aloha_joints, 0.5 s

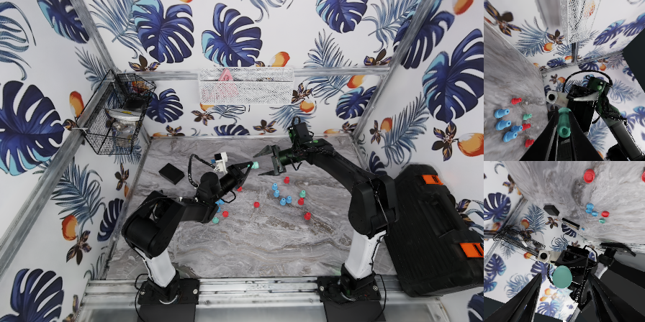R joints 21 109 91 -36 -57 97, 380 -16 229, 2 90 -43, -84 -22 -50, 67. L joints -30 101 40 67 20 -79, 381 19 226, 64 -76 9, -24 -8 97, 17. Camera -130 45 881, 63 0 -77, -1 -100 -2
[-0.524, 1.762, 0.693, 1.174, 0.352, -1.376, 0.18, 0.358, 1.895, 1.592, -0.626, -0.999, 1.699, 0.73]

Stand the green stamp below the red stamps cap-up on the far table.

[-0.534, 1.760, 0.693, 1.207, 0.351, -1.373, 0.13, 0.358, 1.895, 1.592, -0.626, -0.999, 1.699, 0.72]
